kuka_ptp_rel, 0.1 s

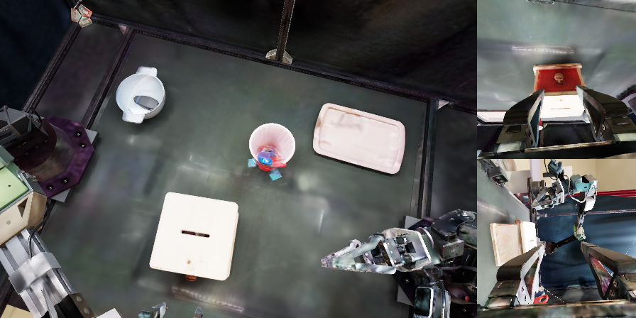R joints -19 -35 77 -62 -61 -50, -73 -185 225, -50 87 -1, 0 1 100, 58. L joints -34 40 -39 15 102 50, -216 30 141, 31 3 -95, -14 99 -1, 49. Camera -116 -45 723, 32 9 -94, 27 -96 0

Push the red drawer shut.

R: GRIP(57.7)
L: PTP_REL {A1 -0.04, A2 -0.02, A3 0.10, A4 0.01, A5 0.00, A6 -0.04}
L: GRIP(50.1)
